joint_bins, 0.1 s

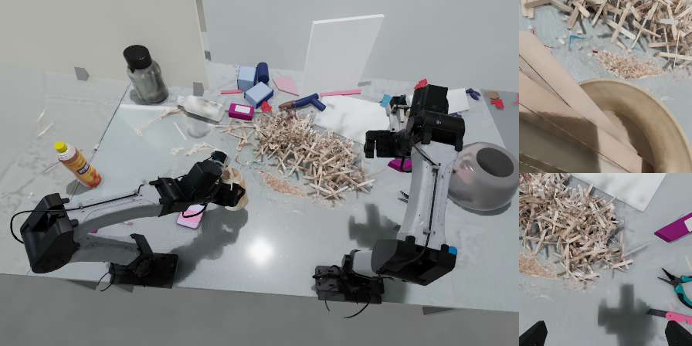R joints -12 77 96 -83 -6 -12, 280 -350 311, 46 2 -89, 3 -100 0, 95. L joints -51 68 37 -15 -5 -34, 222 63 135, 50 -48 -72, -35 -87 34, 80. Camera -190 -44 940, 51 3 -86, 7 -100 1

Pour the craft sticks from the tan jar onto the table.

128 128 128 128 128 128 255 123 130 129 127 129 123 104
